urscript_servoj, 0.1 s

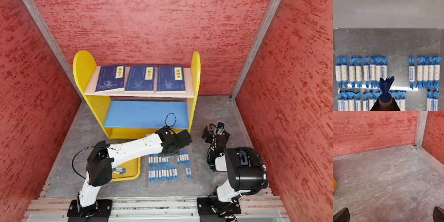R joints -1 91 15 62 11 6, 372 -344 115, 95 -21 -23, -23 -97 -5, 93. L joints -64 121 106 -67 -18 -67, 237 -70 122, 34 1 -94, 7 -100 1, 11. Camera -118 -62 887, 63 0 -77, -1 -100 -1
servoj([-0.0156, 1.5863, 0.2547, 1.0902, 0.1917, 0.1033]) # right
rq_move(0) # right
servoj([-1.1202, 2.1052, 1.8485, -1.1713, -0.3215, -1.1765]) # left
rq_move(224) # left

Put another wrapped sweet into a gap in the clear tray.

servoj([-1.1369, 2.2464, 1.9069, -1.0921, -0.3600, -1.1985]) # left
rq_move(238) # left
